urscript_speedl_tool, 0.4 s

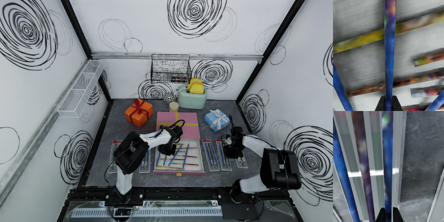R 423 860 339, 0 100 -1, 100 0 -6, 11. L 21 853 355, -1 100 0, 96 0 -27, 6. Camera 884, 2 77 64, 100 -2 0

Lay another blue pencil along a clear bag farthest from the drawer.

speedl(in_tool([0.003, -0.001, -0.041, 0.00, 0.00, 0.00]), a=5) # right
rq_move(227) # right
speedl(in_tool([-0.002, 0.000, -0.019, 0.00, 0.00, 0.00]), a=5) # left
rq_move(255) # left
